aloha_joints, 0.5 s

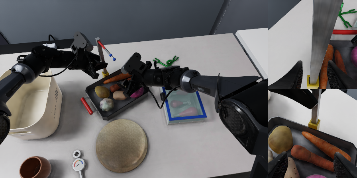R joints 25 118 -67 -79 -27 58, 453 -53 95, 51 62 -60, 77 -64 0, 63. L joints -22 134 -106 -62 46 86, 525 33 121, 37 -73 -57, -89 -45 0, 33. Camera 60 -30 639, 53 -7 -85, -14 -99 0
[-0.387, 2.343, -1.847, -1.076, 0.796, 1.510, 0.33, 0.435, 2.065, -1.178, -1.380, -0.469, 1.007, 0.63]

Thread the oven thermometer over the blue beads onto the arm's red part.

[-0.333, 2.242, -1.746, -1.058, 0.839, 1.531, 0.34, 0.711, 1.933, -1.055, -1.244, -0.154, 1.048, 0.62]
